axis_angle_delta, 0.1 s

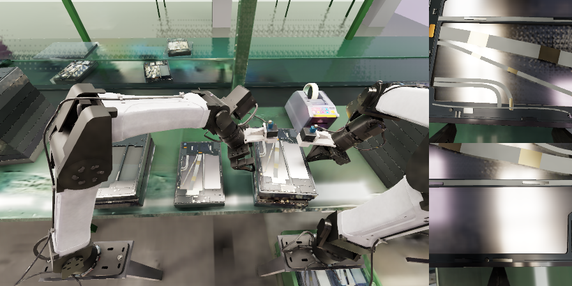R 237 -332 99, 4 44 -89, 100 -9 0, 0. L 254 -146 98, -4 -57 -82, -100 8 -1, 94. Camera -71 -17 557, 64 -3 -77, -3 -100 1

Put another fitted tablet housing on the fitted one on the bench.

right position: 0.0 1.0 0.6; rotation: 0.99 -0.06 -0.12 3.6
left position: -0.1 -1.0 0.8; rotation: -0.95 0.05 -0.32 3.2; gripper: 9.4
